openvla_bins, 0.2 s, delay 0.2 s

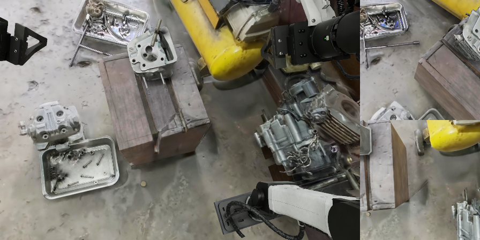R 208 -139 509, -25 -12 96, 96 -19 22, 94. L -309 -171 511, 32 -29 90, 89 42 -18, 94. Camera 1025, 13 -35 -93

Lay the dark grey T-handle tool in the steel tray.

128 128 128 128 128 128 255 140 121 138 135 137 143 255
